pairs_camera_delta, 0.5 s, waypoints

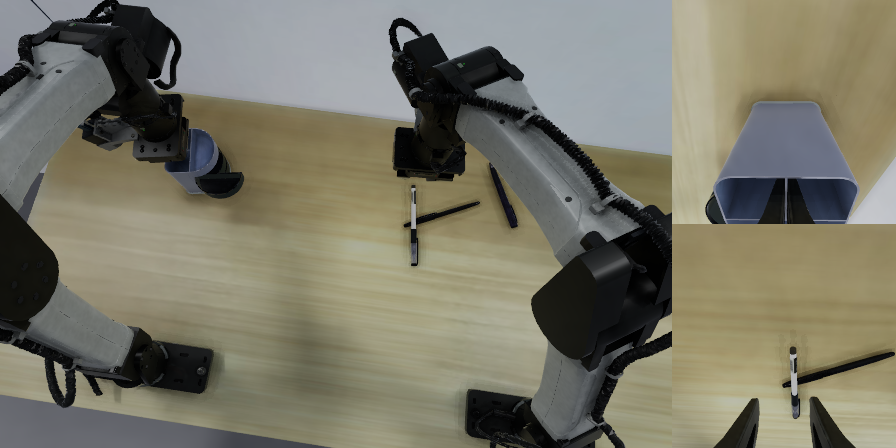R 134 -84 649, -2 27 96, 100 8 0, 37. L -262 -122 657, 0 26 96, -4 -96 26, 2. Camera 701, 0 -25 -97

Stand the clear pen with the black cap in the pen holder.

R: position x=+15 y=+13 z=+16 rotation rx=-8.6 ry=+1.2 rz=+0.8 grip=-1 | L: position x=+0 y=+0 z=+0 rotation rx=+0.1 ry=+0.0 rz=+0.0 grip=-2
